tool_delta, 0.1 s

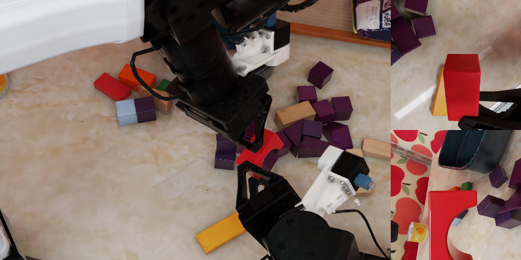R 72 568 298, -33 30 90, 50 86 -10, 28. L 52 515 330, 36 93 -9, 67 -32 -67, 49. Camera 699, 0 84 54, 100 0 0

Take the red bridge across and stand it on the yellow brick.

R495507498501505505488 L501503495497501501501
